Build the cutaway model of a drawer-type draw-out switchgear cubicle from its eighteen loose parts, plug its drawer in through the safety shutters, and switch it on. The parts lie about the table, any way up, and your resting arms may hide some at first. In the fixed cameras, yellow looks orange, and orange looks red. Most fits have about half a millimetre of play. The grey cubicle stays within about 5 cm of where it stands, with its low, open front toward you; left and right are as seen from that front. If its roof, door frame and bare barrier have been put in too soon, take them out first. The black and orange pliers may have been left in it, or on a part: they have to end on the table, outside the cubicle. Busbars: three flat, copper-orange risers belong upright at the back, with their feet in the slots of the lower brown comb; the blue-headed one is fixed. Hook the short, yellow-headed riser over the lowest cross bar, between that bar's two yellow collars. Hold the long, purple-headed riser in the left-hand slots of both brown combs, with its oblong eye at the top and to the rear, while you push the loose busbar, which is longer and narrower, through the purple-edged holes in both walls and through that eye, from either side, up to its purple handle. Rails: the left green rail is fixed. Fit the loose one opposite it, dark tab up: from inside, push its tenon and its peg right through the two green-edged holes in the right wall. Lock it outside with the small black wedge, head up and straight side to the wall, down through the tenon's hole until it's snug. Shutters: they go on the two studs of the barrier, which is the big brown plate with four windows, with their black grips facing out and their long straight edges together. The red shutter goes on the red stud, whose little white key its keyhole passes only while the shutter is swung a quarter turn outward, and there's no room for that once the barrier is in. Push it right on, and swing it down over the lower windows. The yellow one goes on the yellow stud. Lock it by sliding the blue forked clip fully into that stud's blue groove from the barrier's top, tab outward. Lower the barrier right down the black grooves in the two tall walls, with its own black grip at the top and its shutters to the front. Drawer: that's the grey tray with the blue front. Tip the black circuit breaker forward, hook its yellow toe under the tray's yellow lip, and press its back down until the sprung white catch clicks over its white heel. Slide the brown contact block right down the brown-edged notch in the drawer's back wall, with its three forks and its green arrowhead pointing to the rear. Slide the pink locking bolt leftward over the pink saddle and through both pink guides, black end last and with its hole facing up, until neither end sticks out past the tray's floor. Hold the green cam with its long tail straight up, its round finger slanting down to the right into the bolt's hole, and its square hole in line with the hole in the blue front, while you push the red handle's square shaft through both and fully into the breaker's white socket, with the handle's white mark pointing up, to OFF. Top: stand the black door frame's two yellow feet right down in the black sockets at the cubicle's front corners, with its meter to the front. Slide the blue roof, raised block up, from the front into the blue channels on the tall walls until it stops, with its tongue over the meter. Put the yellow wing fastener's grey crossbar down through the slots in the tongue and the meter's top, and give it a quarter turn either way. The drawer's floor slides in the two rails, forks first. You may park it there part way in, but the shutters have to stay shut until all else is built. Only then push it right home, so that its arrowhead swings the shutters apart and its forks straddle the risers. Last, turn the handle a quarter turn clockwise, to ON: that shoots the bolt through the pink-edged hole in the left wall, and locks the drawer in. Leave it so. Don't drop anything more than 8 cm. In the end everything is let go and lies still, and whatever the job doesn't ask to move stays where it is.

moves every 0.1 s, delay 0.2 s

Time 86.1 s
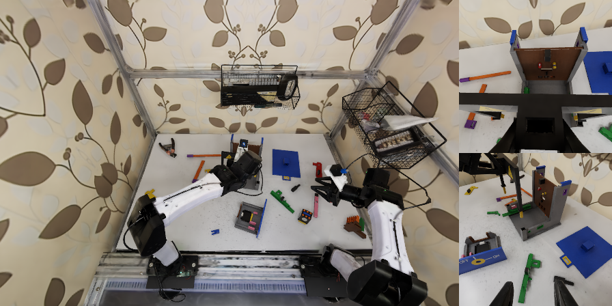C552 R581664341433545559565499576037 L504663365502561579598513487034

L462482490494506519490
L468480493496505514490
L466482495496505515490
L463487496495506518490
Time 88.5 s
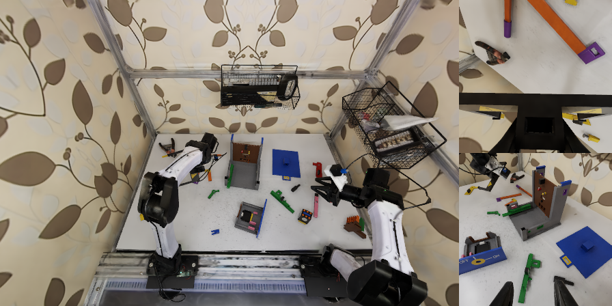C552 R581664341433545559565499576037 L448690382447578534521551417034

L469525512475511512490
L469526510475511511490
L478517504481509508490
L480515501482508507490
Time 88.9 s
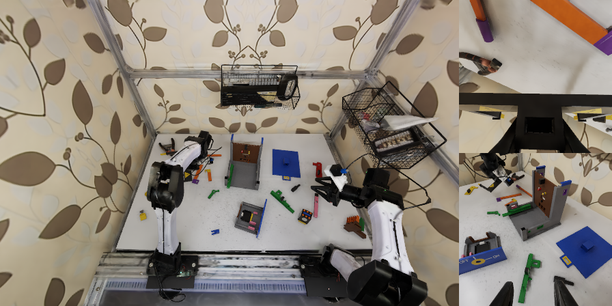C552 R581664341433545559565499576037 L440700389442578523509534406034

L482513500483507506490
L482514502484506505490
L481515499485505505490
L483512495486504504490
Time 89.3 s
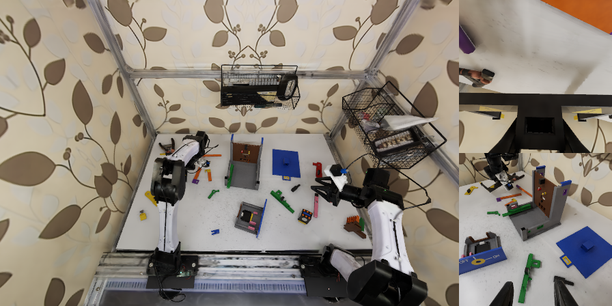C552 R581664341433545559565499576037 L436705392440578516501521402034

L486509495488504504490
L489507496489503504490
L489507496490503503490
L489507495490502503490
